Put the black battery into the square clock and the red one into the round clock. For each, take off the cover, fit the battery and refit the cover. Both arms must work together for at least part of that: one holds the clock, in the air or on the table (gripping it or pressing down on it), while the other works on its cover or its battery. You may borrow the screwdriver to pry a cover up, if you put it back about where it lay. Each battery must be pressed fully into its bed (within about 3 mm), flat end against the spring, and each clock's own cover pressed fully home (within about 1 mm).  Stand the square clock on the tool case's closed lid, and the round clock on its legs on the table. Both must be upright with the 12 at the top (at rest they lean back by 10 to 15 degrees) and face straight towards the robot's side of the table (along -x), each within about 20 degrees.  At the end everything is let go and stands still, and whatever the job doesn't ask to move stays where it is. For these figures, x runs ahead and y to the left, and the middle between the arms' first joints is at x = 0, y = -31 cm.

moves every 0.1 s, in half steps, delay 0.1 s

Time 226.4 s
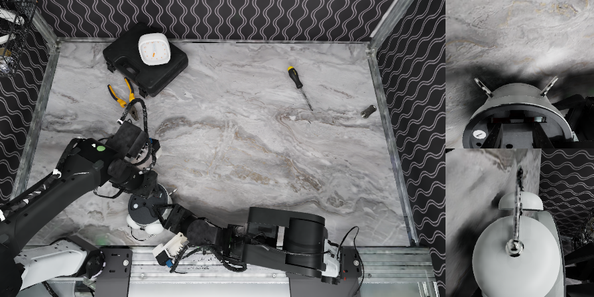C569 R457703285416531546471405510053 L452697298525597496591474468030

L498520492
L498520492
L498516492
L498512492
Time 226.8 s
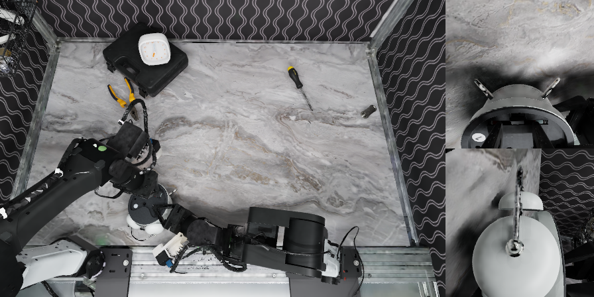C569 R457703285416531546471405510053 L452698298525597495592474469030

L499508494
L499504496
L499504496
L499504496
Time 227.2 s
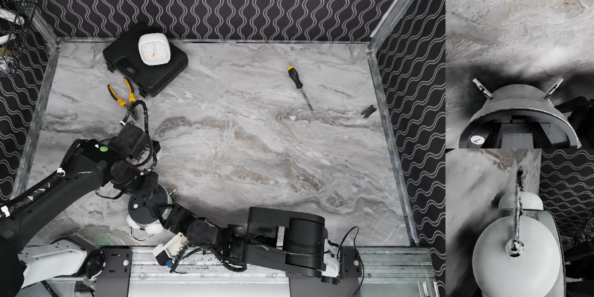C569 R457704285416531546471405511053 L452699297525597494592475470030

L499504496
L499504496
L499504496
L499504496
L499504496
L497504497
L499504496
L495490497
L491478498
R500486500 L490468500
R500474500 L488456501
R500454500 L472440510502490498500
R498440502 L458426524505480497500
